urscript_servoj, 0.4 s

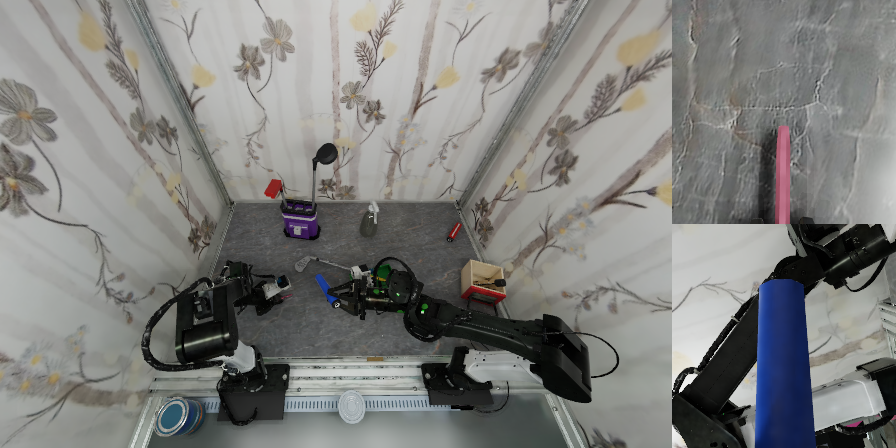R joints 59 70 39 26 -23 104, 151 72 274, 14 99 -10, -30 -5 -95, 24. L joints 15 90 34 -27 37 79, 247 268 17, 24 -55 -80, -92 -38 -1, 15. Camera -112 73 897, 63 -2 -78, -1 -100 1
servoj([1.0248, 1.2266, 0.6801, 0.4625, -0.4032, 1.8217]) # right
rq_move(191) # right
servoj([0.2575, 1.5646, 0.5885, -0.4682, 0.6415, 1.3734]) # left
rq_move(216) # left

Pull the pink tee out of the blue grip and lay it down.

rq_move(255) # right
servoj([0.2575, 1.5646, 0.5861, -0.4682, 0.6426, 1.3735]) # left
rq_move(165) # left
